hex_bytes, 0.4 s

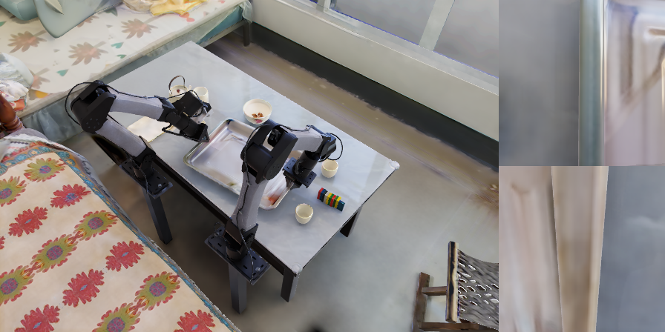R 143 1060 797, -27 96 7, 80 27 -54, 10. L -165 1058 1016, 46 85 26, 80 -26 -54, 11. Camera 1106, 0 77 64, 100 0 0

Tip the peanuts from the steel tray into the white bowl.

81482188A7F77F07FFFFF7CA7D28847F57F680CFFF
